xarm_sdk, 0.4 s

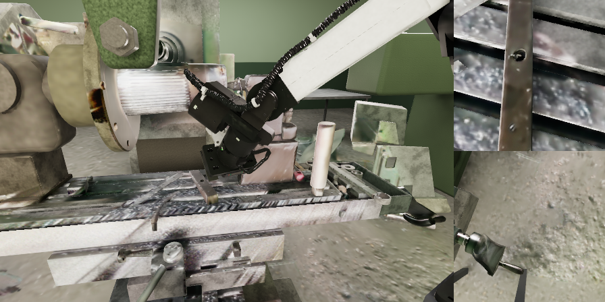R 274 -271 313, 46 0 -89, 2 -100 1, 94. L 400 478 87, 69 -6 -72, -7 -100 2, 52. Camera -35 693 320, 83 -44 -35, -47 -88 0
right.set_servo_cartesian([273.7, -271.2, 312.8, 179.4, -27.7, 1.5])
right.set_gripper_position(850)
left.set_servo_cartesian([400.4, 478.5, 87.3, 178.5, -43.9, -3.1])
left.set_gripper_position(472)

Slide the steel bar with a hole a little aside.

left.set_servo_cartesian([413.4, 491.0, 89.6, 179.7, -47.6, -5.5])
left.set_gripper_position(471)
